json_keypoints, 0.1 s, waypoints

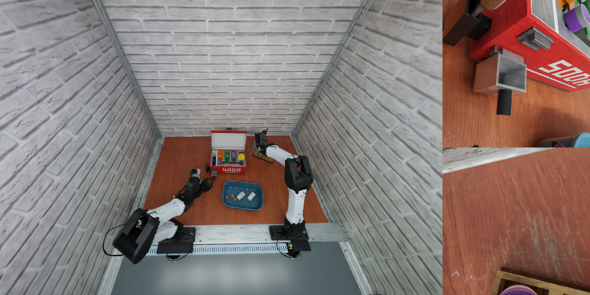R 539 -232 100, 67 -21 -71, -30 -95 0, 36. L 274 132 88, 70 -49 -52, -1 -73 68, 44. Camera -124 69 906, 63 -1 -77, -2 -100 0
{"right": {"points": [458.2, -206.2, 184.6, 547.3, -205.0, 99.5, 530.5, -258.2, 99.5]}, "left": {"points": [190.1, 191.1, 150.0, 274.0, 109.0, 109.5, 274.5, 155.9, 66.0]}}

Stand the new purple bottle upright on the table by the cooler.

{"right": {"points": [456.7, -204.9, 186.7, 540.0, -222.1, 101.5, 533.8, -241.1, 101.6]}, "left": {"points": [190.5, 190.7, 150.3, 274.2, 109.0, 108.7, 274.8, 155.9, 66.0]}}
